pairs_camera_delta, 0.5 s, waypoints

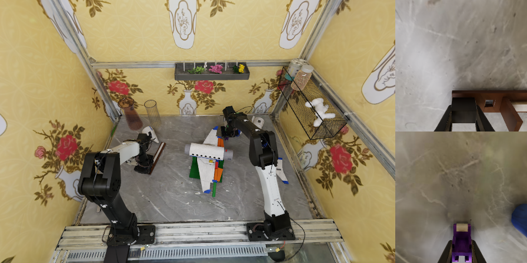R 189 28 1040, -3 40 92, 99 -7 7, 21. L -277 214 893, -1 63 78, 27 -75 61, 25. Camera 849, 0 -64 -77

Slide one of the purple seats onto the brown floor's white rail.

R: position x=+18 y=+1 z=-38 rotation rx=-2.9 ry=+4.8 rz=+2.9 grip=-14 | L: position x=+4 y=-10 z=-27 rotation rx=-0.9 ry=+6.0 rz=+6.2 grip=-14
